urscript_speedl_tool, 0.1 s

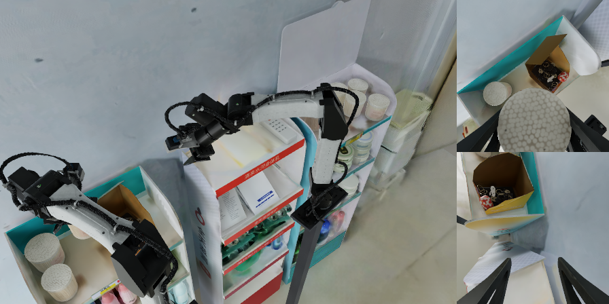R -138 858 801, -67 74 9, -38 -45 81, 69. L -384 847 579, -1 87 50, 100 2 -1, 76. Camera 1097, 0 73 68, 100 0 0

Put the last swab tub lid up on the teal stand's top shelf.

speedl(in_tool([0.081, -0.006, 0.084, 0.02, 0.27, -0.42]), a=5) # right
rq_move(66) # right
speedl(in_tool([-0.073, -0.086, 0.070, -0.13, 0.04, 0.22]), a=5) # left
rq_move(92) # left
